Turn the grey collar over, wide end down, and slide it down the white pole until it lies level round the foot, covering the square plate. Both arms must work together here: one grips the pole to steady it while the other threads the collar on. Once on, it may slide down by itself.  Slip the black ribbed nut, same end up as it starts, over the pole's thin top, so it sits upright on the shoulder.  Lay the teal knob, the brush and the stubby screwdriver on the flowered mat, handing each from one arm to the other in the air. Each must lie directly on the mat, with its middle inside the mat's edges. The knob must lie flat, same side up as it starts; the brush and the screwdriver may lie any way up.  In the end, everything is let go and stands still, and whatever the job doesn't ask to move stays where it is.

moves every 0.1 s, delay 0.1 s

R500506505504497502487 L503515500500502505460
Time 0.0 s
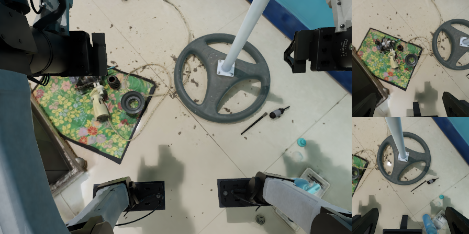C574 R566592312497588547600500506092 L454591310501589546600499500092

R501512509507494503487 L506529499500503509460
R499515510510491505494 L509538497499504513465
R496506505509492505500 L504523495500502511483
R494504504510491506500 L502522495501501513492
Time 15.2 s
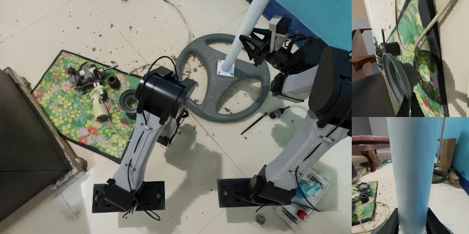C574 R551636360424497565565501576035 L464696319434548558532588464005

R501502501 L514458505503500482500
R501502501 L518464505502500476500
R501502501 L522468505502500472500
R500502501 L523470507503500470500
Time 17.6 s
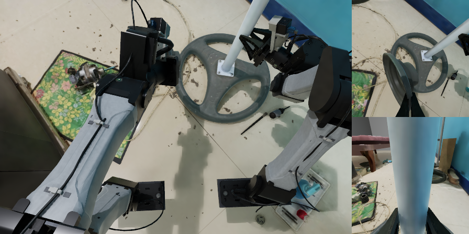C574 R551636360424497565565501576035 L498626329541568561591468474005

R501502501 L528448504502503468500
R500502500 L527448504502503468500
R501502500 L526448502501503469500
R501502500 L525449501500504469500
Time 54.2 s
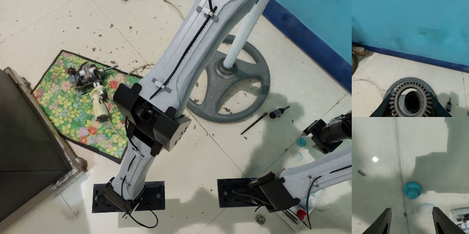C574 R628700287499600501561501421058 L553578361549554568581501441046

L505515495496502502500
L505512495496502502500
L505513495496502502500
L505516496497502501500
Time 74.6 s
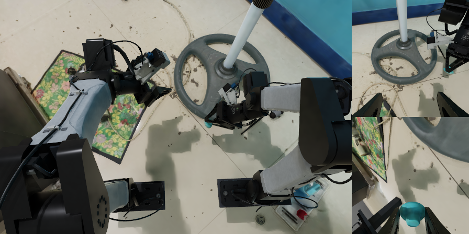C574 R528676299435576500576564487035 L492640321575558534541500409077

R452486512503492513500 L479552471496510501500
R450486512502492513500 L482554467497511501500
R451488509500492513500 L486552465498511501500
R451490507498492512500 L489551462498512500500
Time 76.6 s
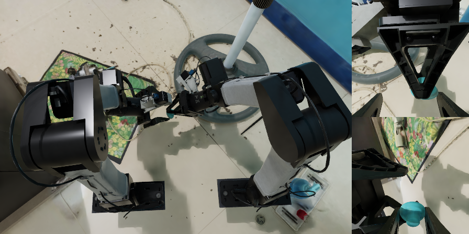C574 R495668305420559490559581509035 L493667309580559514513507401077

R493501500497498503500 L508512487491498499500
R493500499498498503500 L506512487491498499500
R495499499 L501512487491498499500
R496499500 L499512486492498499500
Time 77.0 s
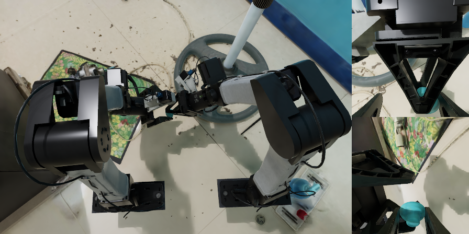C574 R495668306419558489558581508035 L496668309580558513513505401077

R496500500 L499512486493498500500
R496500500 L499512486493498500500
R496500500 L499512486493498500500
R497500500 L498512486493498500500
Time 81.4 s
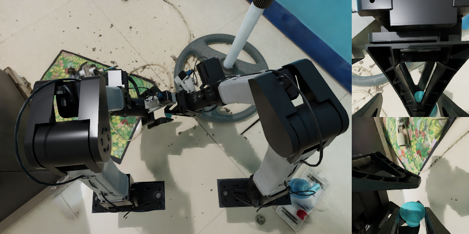C574 R494668305419557488556582508035 L496668308580558513514503401077

L496513481495499500500
L496511484496499500500
L497510486496499500500
L497510487496499500500
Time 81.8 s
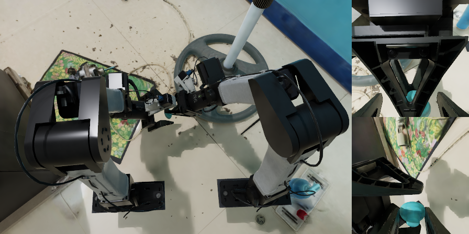C574 R494668305419557488556582508035 L496669306580559512513502401077

L497510487496499500500
L497510487496499500500
L497510487495499500500
L497510487495498500500
L497510487495498500500
L496510486495498500500
L496509486495498500500
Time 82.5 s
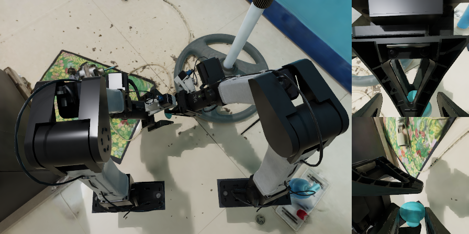C574 R494668305419557488556582508035 L496669306580559512513503401077

L496509486495498500500
L497509487495499500500
L497509487495499500500
L497509488495499500500
L496509488495498500500
L496509488495498500500
L497509488495498500500
L497509488495499500500
L496509488495498500500
L496509488495498500500
L497509488495498500500
L497509487495499500500
L496509487495498500500
L496509488495498500500
L497509488495498500494
L497509487495499500494
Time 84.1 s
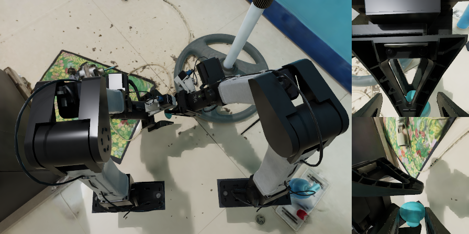C574 R494668305419557488556582508035 L496669306580559512513502401076

L497509487495498500488
L496509488495498500488
L496509487495498500488
L496509487495498500488
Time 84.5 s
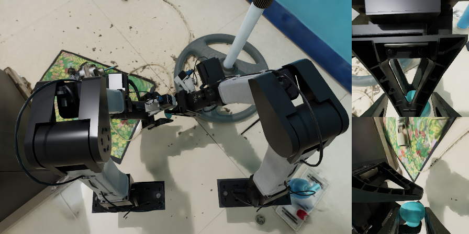C574 R494668305419557488556582508035 L496669306580559512513503401060

L497509487495498500488
L497509487495499500488
L497509488495498500488
L496509489495498500488
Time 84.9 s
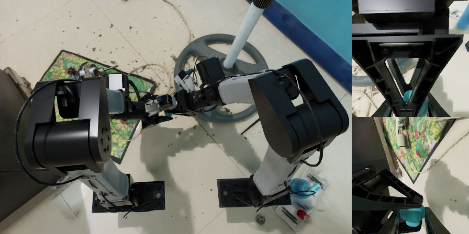C574 R493668306419558489557582509035 L496669305580558512513502401039

R500500496 L496509489495498500488
R500500496 L496509489495498500488
R500500496 L496508489495498500494
R500500496 L496509489495499500494
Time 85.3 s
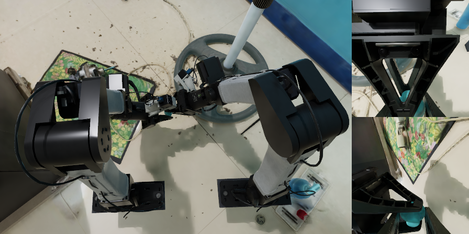C574 R493668306419558489557582509035 L496669305580558512513502401037

R500500497 L497508489496499500494
R500500497 L497508490496499500504
R500500497 L497508489496499500500
R500500497 L497509489496499500500
R500500497 L497509489496499500500
R500500497 L497509489496499500500
R500500497 L497509489496499500500
R500500497 L497508490496499500500
L497508491496499501500
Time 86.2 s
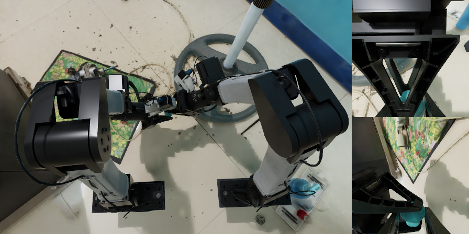C574 R493668306419558488557582509035 L496670305581558512514501401037

L498507493497499501500
R501499500499500501518 L498507493497500501500
R501499500499500501518 L498507493497500501500
R505496502500500500511 L498507494
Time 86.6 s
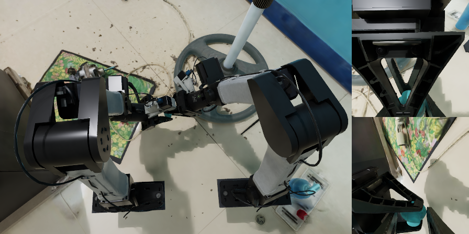C574 R493668305419557487556582508046 L496670304581558512514501401037

R509495504 L498507494497499501500
R518488508503501499500 L498507495497499501500
R526480514506501500500 L498506495497499501500
R534477519510502500494 L496507498497498501500
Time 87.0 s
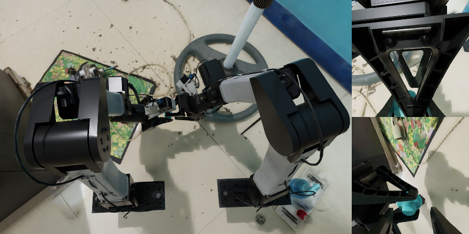C574 R497669301420558482559581499052 L496670303581558511513500401037

R537475523514503499494 L494508498497497500500
R531480521514502499490 L494508498497497500500
R532489517513503495493 L491510498497495500500
R537497513511505492500 L489511499498493499500
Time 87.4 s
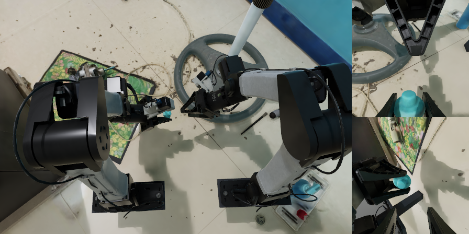C574 R508664304420558486559581496042 L495671304580558513515501401037

R543502510509508489500 L487513499497492498500
R546507502506509487500 L486513498496491497500
R547512494503509485500 L485513499496490497500
R548514492502510484500 L484513500497490497500
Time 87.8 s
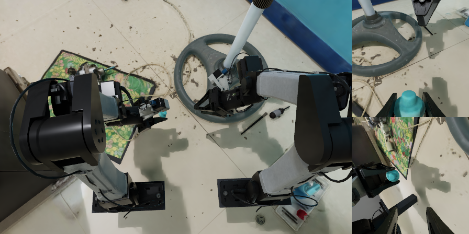C574 R520665306423564497564577493041 L491673306579557521523504403037

R535511495503506487500 L489510498496492497500
R536511497502507487500 L489510498496492496500
R540511497501508486500 L487512499496491496500
R544512497500510485500 L485513499496490495500
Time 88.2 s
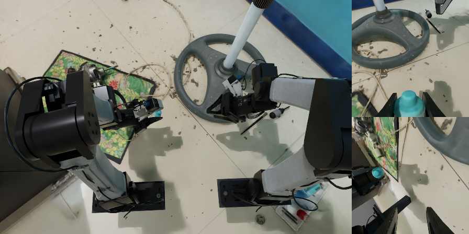C574 R531668304429571503569570484041 L486676307578556529531505405037

R546512504499510483500 L484513499496489495500
R546512510497510483500 L484513499497489495500
R544512514497510483500 L485512499496489495500
R546512522497511483500 L486512498495489495500
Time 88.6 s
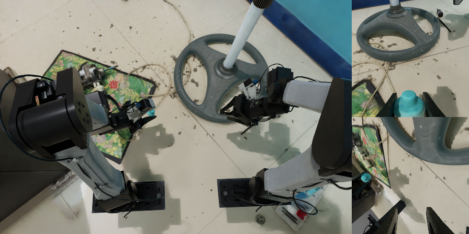C574 R542671304438578508574561472041 L480679309576553538541506409037

R547513524495512483500 L486512499496489494500
R549513526495513484500 L485513499496489494500
R551512524494513484500 L486514498496489494500
R552512521493514484500 L486513499496489494500
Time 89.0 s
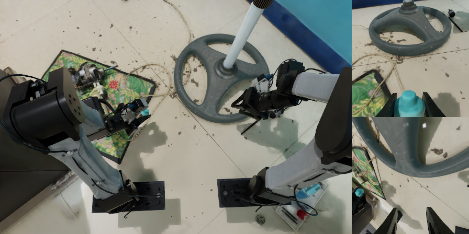C574 R554675312449585511576551461041 L474682311572551547551507414037

R552512520493514484500 L486513498495489494500
R553512518493514484500 L486513498495489493500
R555512515493514484500 L485513499496489493500
R556511513493514483500 L486513499496489493500
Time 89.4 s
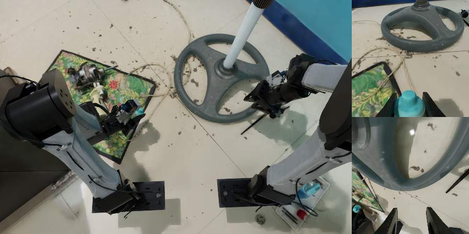C574 R567678318459591512575540447041 L469685312568548556561507421037

R556511511493514483500 L486513499496489493500
R557511510493514484500 L486513499496489493500
R558511508492515484500 L485514499496489493500
R559511505492515484500 L485514500496489493500
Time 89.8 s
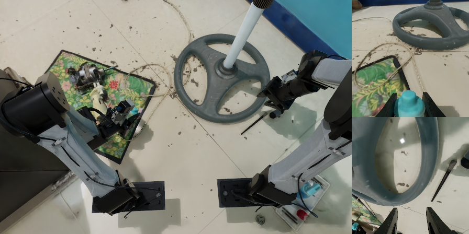C574 R581682322471595511570529435041 L463688314562545564569507428037

R559510503492515484500 L484514501497488493500
R559509501492515484500 L484514502497488493500
R559510499492515484500 L485516501496489492500
R559511497491515484500 L486518501496490492500
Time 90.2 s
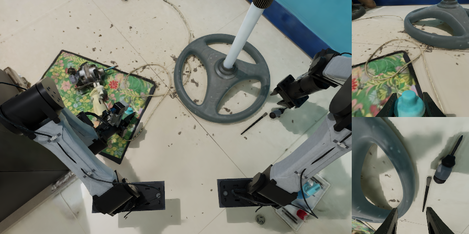C574 R595685324482598509562519423041 L458691315556543571577506436037

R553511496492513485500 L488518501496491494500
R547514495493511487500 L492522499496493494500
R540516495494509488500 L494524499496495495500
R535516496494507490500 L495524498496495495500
